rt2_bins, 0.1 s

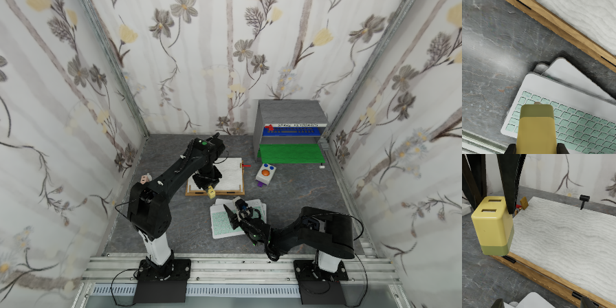R 227 50 127, 80 58 -12, 59 -81 1, 49. L 278 141 167, -5 -3 -100, 54 -84 0, 26. Camera -107 61 878, 63 -1 -78, 0 -100 2

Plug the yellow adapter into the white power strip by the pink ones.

0 128 128 128 128 128 128 121 129 140 128 128 129 124 255
